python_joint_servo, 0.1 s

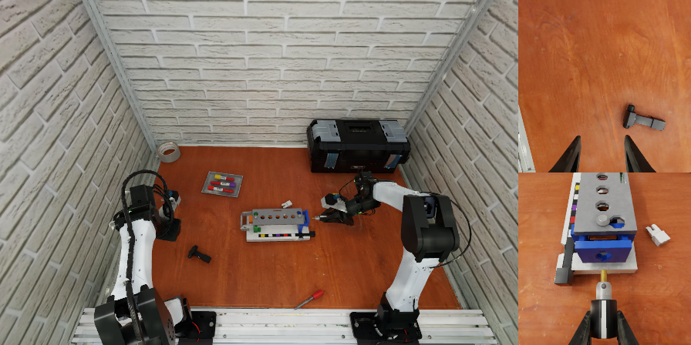R joints 1 112 70 -48 -50 -90, 338 -170 59, -2 76 -65, 100 3 0, 22. L joints 20 68 53 -56 11 28, 249 358 133, 36 -6 -93, -19 -98 -1, 39. Camera -118 80 895, 62 0 -78, 0 -100 1
right.servo_j([0.023, 1.946, 1.215, -0.829, -0.866, -1.577])
right.gripper.move(0.022)
left.servo_j([0.341, 1.188, 0.924, -0.969, 0.188, 0.494])
left.gripper.move(0.039)

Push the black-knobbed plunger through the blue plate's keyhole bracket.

right.servo_j([0.048, 1.941, 1.203, -0.793, -0.872, -1.539])
right.gripper.move(0.000)
left.servo_j([0.340, 1.184, 0.924, -0.971, 0.189, 0.490])
left.gripper.move(0.040)
